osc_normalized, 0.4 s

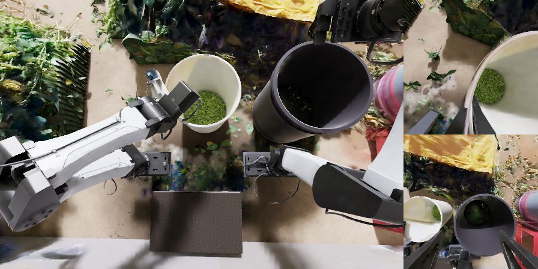R 272 -273 496, 44 0 -90, 0 -100 0, 95. L 212 126 246, 54 16 -83, 37 -93 7, 8. Camera 1 -15 864, 15 5 -99, 1 -100 -5

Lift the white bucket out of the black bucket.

[0.000, 0.000, 0.000, 0.000, 0.000, 0.000, -1.00, -0.002, 0.000, 0.039, -0.003, 0.011, -0.002, 1.00]
